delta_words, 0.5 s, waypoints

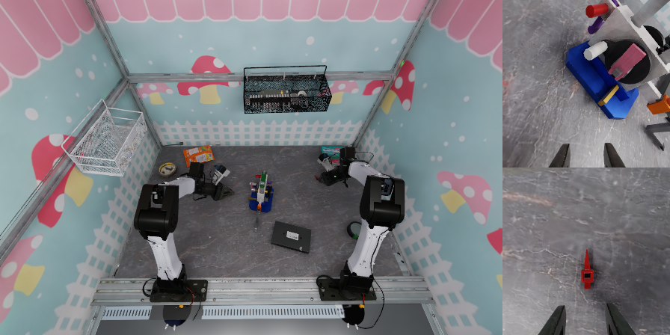R 363 837 603, -26 88 40, 87 3 50, 34. L -94 809 508, 84 51 17, 45 -51 -73, 28. Camera 876, 0 78 63, 100 0 0

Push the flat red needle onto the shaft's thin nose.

R left 1 up 3 away 8 tipaway 2 tipright 1 open 1 L right 0 tipaway 0 open 1
